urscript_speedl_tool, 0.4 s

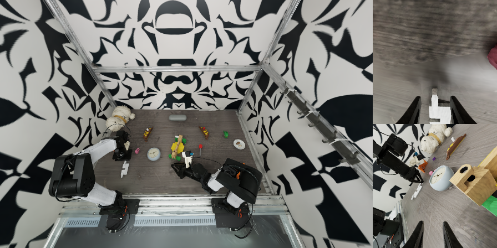R -68 715 252, -87 23 44, 46 71 53, 24. L -410 773 311, -19 98 -1, 98 19 8, 37. Camera 801, 0 78 63, 100 -1 0

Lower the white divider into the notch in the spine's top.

speedl(in_tool([0.000, 0.000, 0.000, 0.00, 0.00, 0.00]), a=5) # right
rq_move(185) # right
speedl(in_tool([0.000, 0.000, 0.000, 0.00, 0.00, 0.00]), a=5) # left
rq_move(155) # left
